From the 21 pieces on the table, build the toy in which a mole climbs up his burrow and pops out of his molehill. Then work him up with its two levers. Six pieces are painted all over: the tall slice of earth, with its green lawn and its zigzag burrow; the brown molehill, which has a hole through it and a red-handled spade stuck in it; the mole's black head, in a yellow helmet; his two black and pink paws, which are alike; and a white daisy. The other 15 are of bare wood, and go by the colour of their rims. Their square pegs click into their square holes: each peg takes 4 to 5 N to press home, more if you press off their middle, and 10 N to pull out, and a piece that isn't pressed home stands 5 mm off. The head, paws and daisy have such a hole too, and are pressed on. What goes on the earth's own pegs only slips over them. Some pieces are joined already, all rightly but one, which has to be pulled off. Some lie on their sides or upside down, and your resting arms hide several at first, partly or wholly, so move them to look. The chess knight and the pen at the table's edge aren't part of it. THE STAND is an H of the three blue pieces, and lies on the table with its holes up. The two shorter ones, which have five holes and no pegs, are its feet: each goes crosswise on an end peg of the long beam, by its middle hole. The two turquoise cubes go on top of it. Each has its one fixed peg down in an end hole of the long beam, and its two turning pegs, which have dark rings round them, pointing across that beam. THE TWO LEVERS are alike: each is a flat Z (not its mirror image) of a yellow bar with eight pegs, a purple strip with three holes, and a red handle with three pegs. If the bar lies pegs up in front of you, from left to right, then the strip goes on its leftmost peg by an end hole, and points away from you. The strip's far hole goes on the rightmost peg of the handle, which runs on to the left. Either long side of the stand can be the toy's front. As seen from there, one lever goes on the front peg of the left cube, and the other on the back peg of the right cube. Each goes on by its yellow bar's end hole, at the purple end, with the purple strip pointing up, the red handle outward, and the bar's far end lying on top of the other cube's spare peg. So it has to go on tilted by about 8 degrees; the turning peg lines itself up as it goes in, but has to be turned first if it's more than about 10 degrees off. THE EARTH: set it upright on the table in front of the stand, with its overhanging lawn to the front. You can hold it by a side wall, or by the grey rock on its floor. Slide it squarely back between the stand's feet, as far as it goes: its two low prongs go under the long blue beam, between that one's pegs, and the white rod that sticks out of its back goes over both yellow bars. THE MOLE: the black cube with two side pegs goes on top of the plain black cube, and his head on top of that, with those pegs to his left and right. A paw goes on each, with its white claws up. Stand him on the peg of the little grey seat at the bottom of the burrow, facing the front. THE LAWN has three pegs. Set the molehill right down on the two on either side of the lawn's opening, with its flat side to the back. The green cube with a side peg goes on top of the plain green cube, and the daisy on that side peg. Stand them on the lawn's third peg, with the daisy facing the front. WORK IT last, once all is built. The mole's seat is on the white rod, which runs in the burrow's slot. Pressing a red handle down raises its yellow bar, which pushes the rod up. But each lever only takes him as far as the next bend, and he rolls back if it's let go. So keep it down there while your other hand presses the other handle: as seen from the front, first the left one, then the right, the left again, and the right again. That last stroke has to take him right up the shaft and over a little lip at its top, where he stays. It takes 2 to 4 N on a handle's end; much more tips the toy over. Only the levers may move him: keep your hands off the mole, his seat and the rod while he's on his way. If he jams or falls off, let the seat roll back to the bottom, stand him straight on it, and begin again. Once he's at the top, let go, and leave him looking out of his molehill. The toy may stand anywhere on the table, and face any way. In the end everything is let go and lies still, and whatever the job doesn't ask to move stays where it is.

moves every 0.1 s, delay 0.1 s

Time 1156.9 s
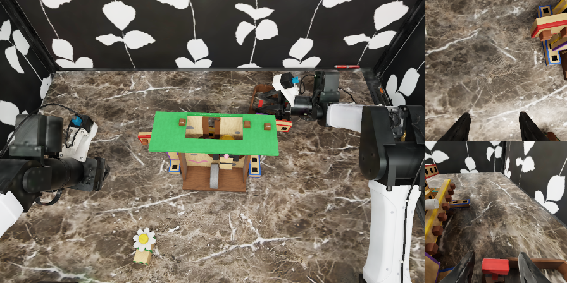C558 R531661378406521525526501597050 L430646317508587549598500482056

hold
hold
hold
R500501499500500500460
R500501499500500500460
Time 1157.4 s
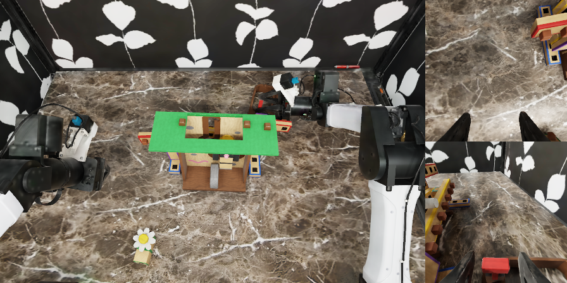C558 R531661378406522525526501597041 L430646317508587549598500482056

R500501499500500500468
R500501499500500500475
R500501499500500500475
R500501499500500500475
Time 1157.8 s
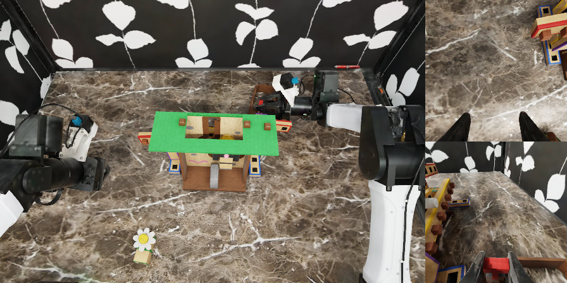C558 R531661378406522525526501597026 L430646317508587549598500482056

hold
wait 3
R500492499
R500484499
R500467500498501499490
